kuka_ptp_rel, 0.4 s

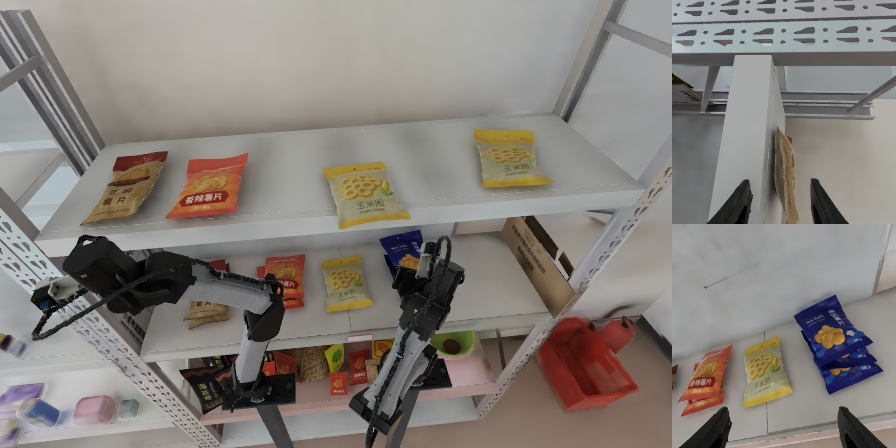R joints -43 25 65 -74 -39 -4, 145 -219 330, 90 4 -44, -11 -94 -31, 77. L joints 105 70 113 -52 64 -83, 92 474 570, 76 65 -7, 4 6 100, 45. Camera -421 8 1068, 72 -4 -69, -9 -100 -3

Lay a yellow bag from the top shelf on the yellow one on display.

R: PTP_REL {A1 2.00, A2 1.20, A3 10.67, A4 -3.76, A5 -1.64, A6 15.71}
R: GRIP(66.6)
L: PTP_REL {A1 5.75, A2 -0.40, A3 -0.16, A4 -1.04, A5 6.46, A6 1.07}
L: GRIP(45.0)
